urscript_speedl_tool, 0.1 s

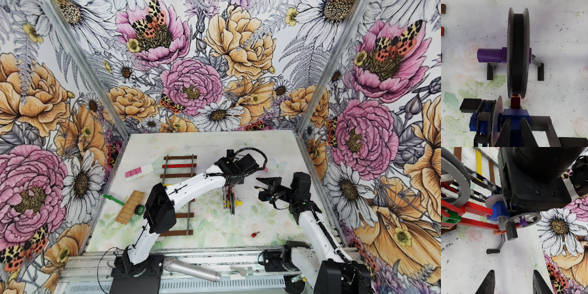R 161 709 376, -77 33 55, 13 -76 63, 37. L 43 735 427, -2 86 51, 100 0 3, 10. Camera 885, 0 77 63, 100 0 0

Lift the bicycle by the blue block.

speedl(in_tool([-0.063, -0.051, 0.080, -0.16, 0.59, -0.77]), a=5) # right
rq_move(157) # right
speedl(in_tool([0.000, 0.000, 0.000, 0.00, 0.00, 0.00]), a=5) # left
rq_move(255) # left
